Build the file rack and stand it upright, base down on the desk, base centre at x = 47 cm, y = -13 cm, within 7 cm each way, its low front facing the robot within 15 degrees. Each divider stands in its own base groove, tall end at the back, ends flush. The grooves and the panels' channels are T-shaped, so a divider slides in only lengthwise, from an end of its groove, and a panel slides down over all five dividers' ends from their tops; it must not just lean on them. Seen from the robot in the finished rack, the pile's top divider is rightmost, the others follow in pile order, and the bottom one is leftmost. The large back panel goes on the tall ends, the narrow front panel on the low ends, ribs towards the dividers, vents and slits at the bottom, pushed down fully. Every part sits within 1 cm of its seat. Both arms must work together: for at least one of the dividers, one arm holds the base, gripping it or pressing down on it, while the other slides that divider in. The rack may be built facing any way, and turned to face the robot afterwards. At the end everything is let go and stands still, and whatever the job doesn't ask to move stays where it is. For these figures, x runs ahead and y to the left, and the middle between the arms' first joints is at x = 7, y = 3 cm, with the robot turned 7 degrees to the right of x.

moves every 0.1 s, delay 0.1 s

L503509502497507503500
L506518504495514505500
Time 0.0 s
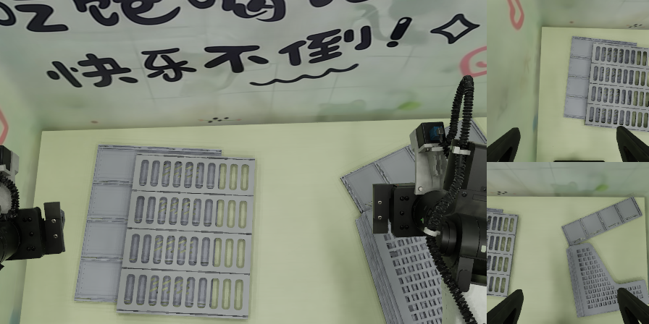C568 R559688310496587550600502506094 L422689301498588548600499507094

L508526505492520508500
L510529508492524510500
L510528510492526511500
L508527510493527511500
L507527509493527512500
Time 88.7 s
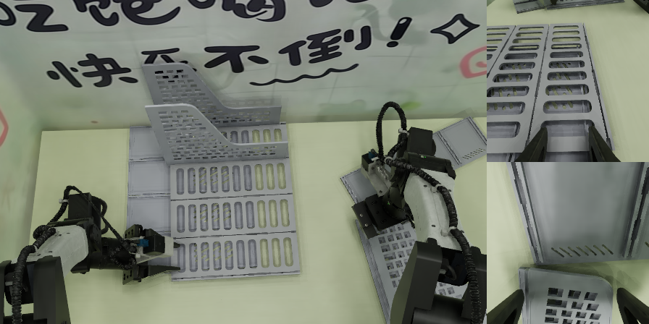C568 R569759321499600498593501537093 L468758301588548505504501400040

R500500501 L497517494498499503500
L497517494497499503500
L497517495497500504500
L497517495497500504500
L496515495498500505500
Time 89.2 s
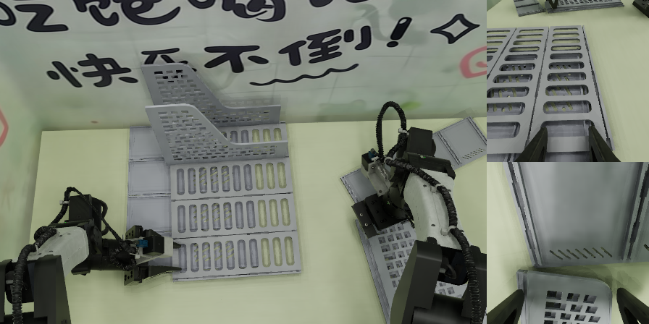C568 R569760321499600499593501537093 L469758300589545505505501400040

L495515495498500506500
L495515495498500506500
L495515495498500506500
L495515495498501506500
R500500499500500500477 L495515495498501506500
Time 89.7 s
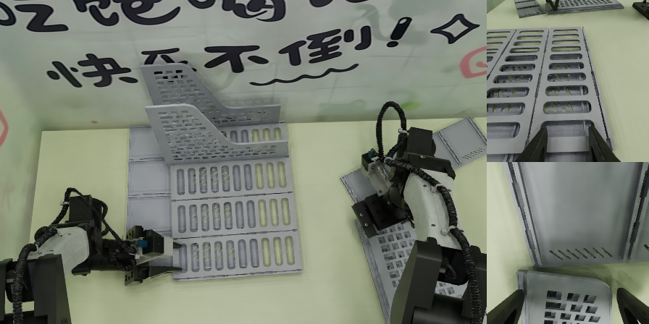C568 R569760321499600499593501537093 L469758300589545505506501400040

R500500499500500500477 L495515495498500506500
R500500499500500500487 L495515495498500506500
R500500499500500500488 L495515495498501506500
R500500499500500500488 L495515495498501507500
L495515495498501507500
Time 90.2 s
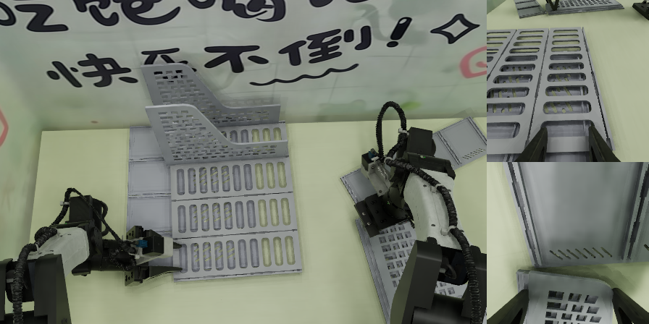C568 R569760321499600499593501537083 L469758300589544506506501400040

L495515496498501507500
L495515496498501507500
L495515496498501507500
L495515496498501507500
L495515496498501507500
L495515496498501507500
L495515496498501507500
L495515496498501507500
R500495501502500499490 L495515496498501507500
R501490502503500499490 L495515496498501507500
R501484504506500499490 L495515496498501507500
R501478507508500498490 L495515496498501507500
R502469509510500498490 L495515496498501507500
R503462512511500497490 L495515496498501507500
R502455511511500498490 L495515496498501507500
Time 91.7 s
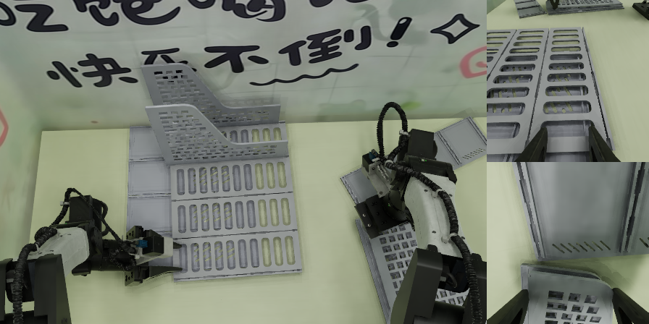C568 R569757321500600502593499537083 L469758300589544506506501400040

R501451510511500500490 L495515496498501507500
R499443509513500502490 L495515496498501507500
R497436508515500505490 L495515496498501507500
R493431508518499507490 L495515496498501507500
R489430507520499508490 L495515496498501507500
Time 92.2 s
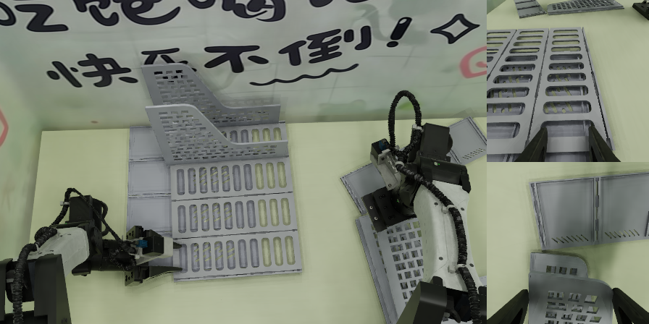C568 R569744323499599515593495535083 L469758300589544506506501400040

R484430508522499507490 L495515496498501507500
R481430509524499507490 L495515496498501507500
R478430511525499506490 L495515496498501507500
R475429513526500506490 L495515496498501507500
R472430515527501505490 L495515496498501507500
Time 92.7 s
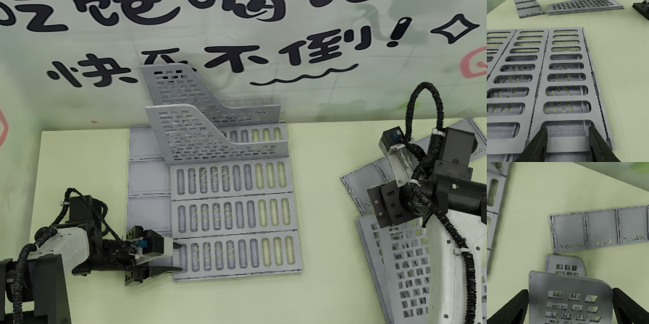C568 R566725323493593537594494533083 L469758300589544506506501400040

R470430517529501505490 L495515496498501507500
R468430521531501505490 L495515496498501507500
R469432522532502505490 L495515496498501507500
R468437522531502504490 L495515496498501507500
R469442521531503504490 L495515496498501507500
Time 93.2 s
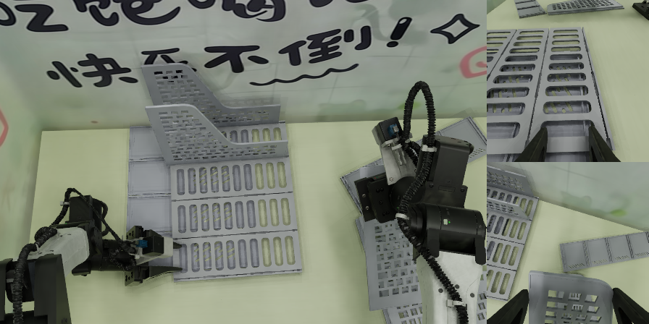C568 R555707325490580559595490530083 L469758300589544506506501400040

R471445520531504504490 L495515496498501507500
R475445520532505503490 L495515496498501507500
R477444521534505503490 L495515496498501507500
R478443521536505503490 L495515496498501507500
R479445520536506503490 L495515496498501507500
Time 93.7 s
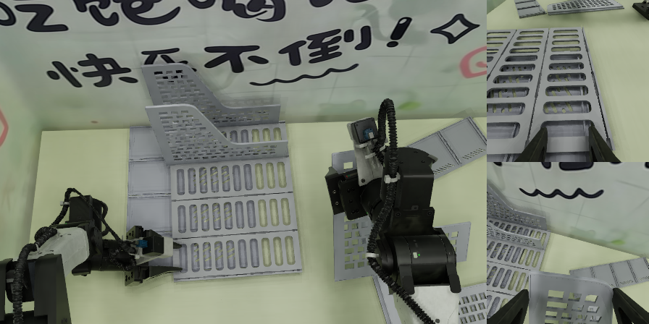C568 R543699329487563576596487527083 L469758300589544506506501400040

R481444519537506504490 L495515496498501507500
R483444518538505504490 L495515496498501507500
R486444516539505505490 L495515496498501507500
R488444513540505505490 L495515496498501507500
R490443511541504506490 L495515496498501507500
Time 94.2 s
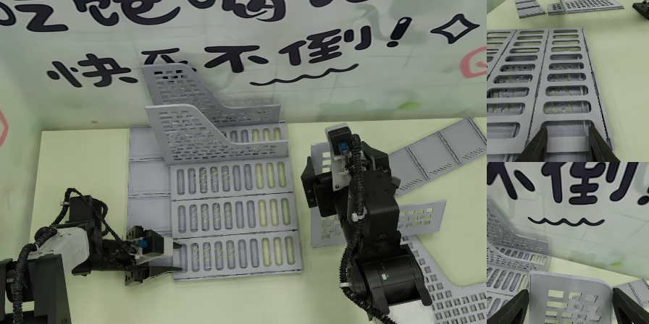C568 R535699332489542590596481521083 L469758300589544506506501400040

R493442509539503506490 L495515496498501507500
R496442507537503507490 L495515496498501507500
R496444504532502506490 L495515496498501507500
R496450502528501505490 L495515496498501507500
R497459501523501504490 L495515496498501507500
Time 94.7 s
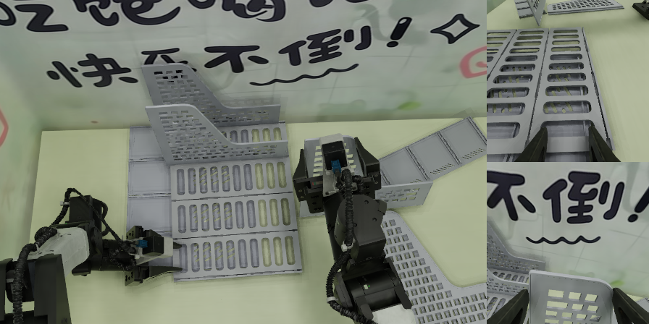C568 R533698335490520597597480514083 L469758300589544506506501400040

R497466500520501503490 L495515496498501507500
R497469500517500503490 L495515496498501507500
R496470501515500502490 L495515496498501507500
R496471501515500502490 L495515496498501507500
R496473501514500502490 L495515496498501507500
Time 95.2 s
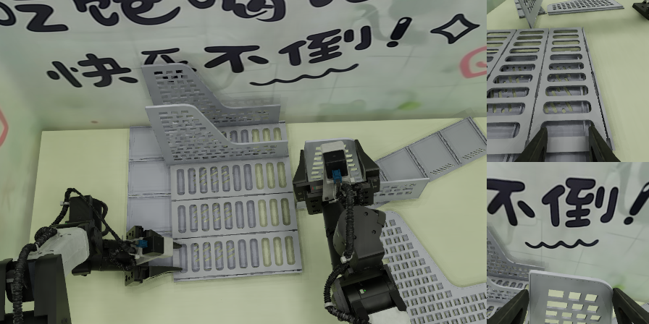C568 R533699335491513599597481512083 L469758300589544506506501400040

R496476501513500502490 L495515496498501507500
R496475502513500501490 L495515496498501507500
R496477502512500501490 L495515496498501507500
R496477502511500501490 L495515496498501507500
R496477501510499501490 L495515496498501507500
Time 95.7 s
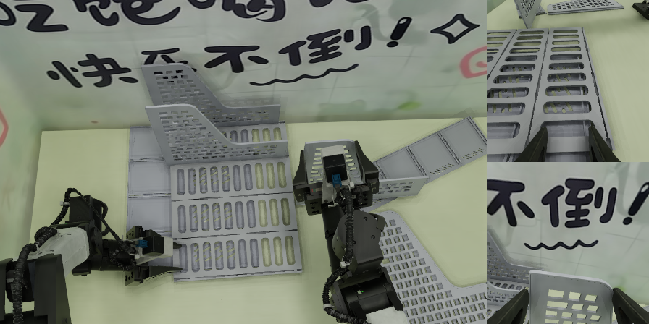C568 R534701335491510599598481511083 L469758300589544506506501400040

R496477501509499501490 L495515496498501507500
R496477501509499501490 L495515496498501507500
R496477501509499501490 L495515496498501507500
R496477501509499501490 L495515496498501507500
R496478501509499501490 L495515496498501507500
R496479501508500501490 L495515496498501507500
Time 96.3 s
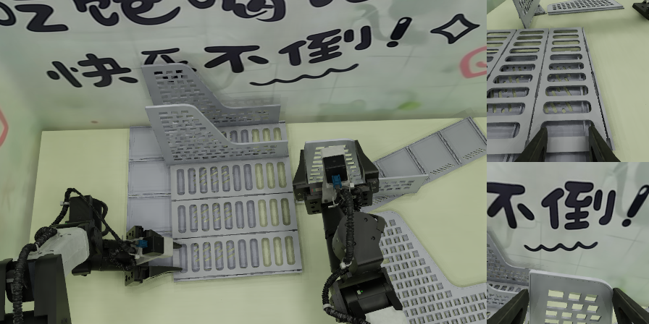C568 R533700335491508599598481511083 L469758300589544506506501400040

R497483501506500501490 L495515496498501507500
R499488501504500501490 L495515496498501507500
R501491501 L495515496498501507500
R502493501 L495515496498501507500
R502495501 L495515496498501507500
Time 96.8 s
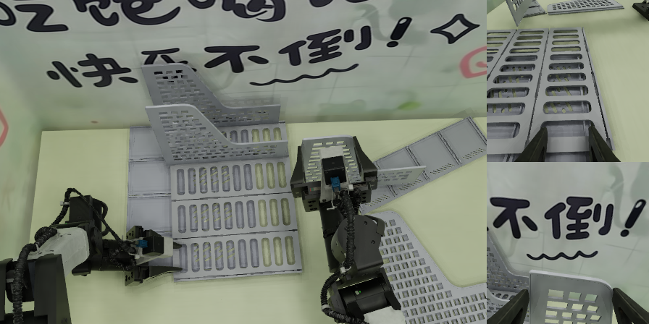C568 R532696335490502599598481511083 L469758300589544506506501400040

R501495501 L495515496498501507500
R501496501 L495515496498501507500
R501496501 L495515496498501507500
R501497500 L495515496498501507500
L495515496498501507500
L495515496498501507500
